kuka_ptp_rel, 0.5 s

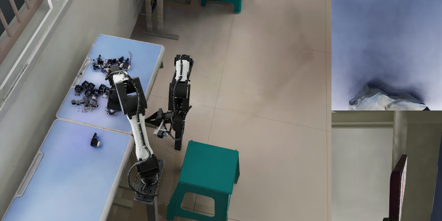R joints 99 163 35 59 76 -22, 127 -74 8, 94 24 -22, 22 4 97, 0. L joints -56 121 84 -46 -19 109, 278 0 162, 33 10 -94, -27 96 0, 53. Camera -240 968 1605, 15 -57 -81, -97 -25 0

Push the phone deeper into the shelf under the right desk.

R: PTP_REL {A1 -0.81, A2 -0.43, A3 0.53, A4 -1.36, A5 -0.05, A6 0.24}
L: PTP_REL {A1 -0.10, A2 0.07, A3 0.11, A4 -0.08, A5 -0.01, A6 -0.11}
L: GRIP(49.3)
